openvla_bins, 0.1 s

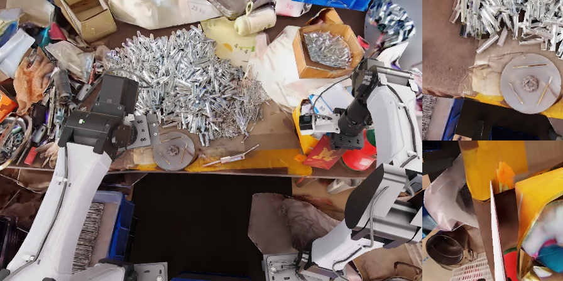R 325 10 755, -1 49 87, 19 -86 48, 13. L -189 -15 687, -8 -1 100, 98 -17 8, 91. Camera 841, 0 -39 -92

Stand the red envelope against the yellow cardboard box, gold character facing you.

128 126 129 128 129 128 60 128 128 128 128 128 128 255
